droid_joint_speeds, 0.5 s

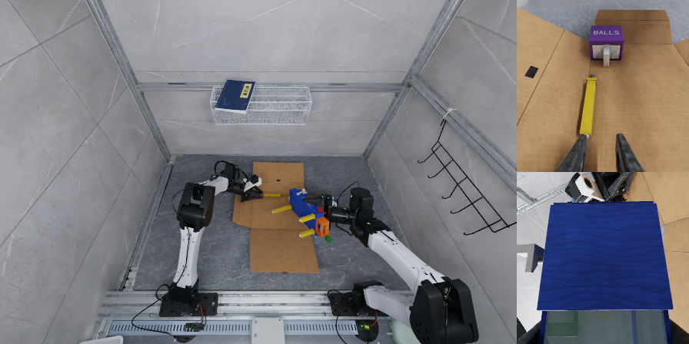R joints 9 66 37 1 -63 88, 265 -115 214, 27 94 -22, -45 -7 -89, 84. L joints -14 136 94 -25 63 64, 447 47 43, -2 -91 -41, -100 2 1, 26. Camera -114 64 889, 64 -1 -77, 0 -100 1

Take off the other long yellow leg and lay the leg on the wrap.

[0.00, 0.00, 0.00, 0.00, 0.00, 0.00, 0.25, 0.01, -0.62, -1.05, 1.12, -0.07, -0.03, 0.42]
